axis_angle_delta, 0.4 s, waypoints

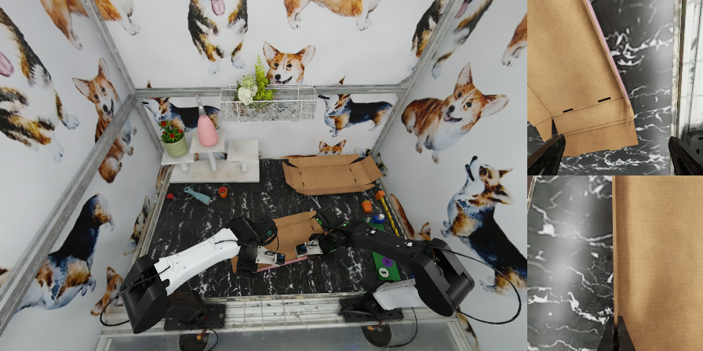R 182 -115 49, -3 45 -89, 98 20 7, 2. L 146 108 119, 5 -6 -100, -98 19 -6, 91. Camera -121 78 895, 65 -3 -76, -4 -100 0

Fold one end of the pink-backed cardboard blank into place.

right position: -1.4 -1.2 -2.2; rotation: -0.90 0.44 0.00 6.0; gripper: 0.0
left position: -1.1 1.4 0.4; rotation: 0.76 0.55 -0.34 5.5
